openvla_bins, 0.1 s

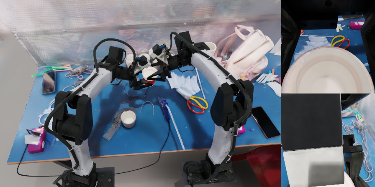R 37 -98 759, -91 27 32, -5 -82 57, 72. L 37 -73 799, 91 13 40, 11 84 -53, 73. Camera 828, -1 -54 -84

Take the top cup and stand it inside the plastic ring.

128 128 128 128 128 128 195 128 128 128 128 128 128 186
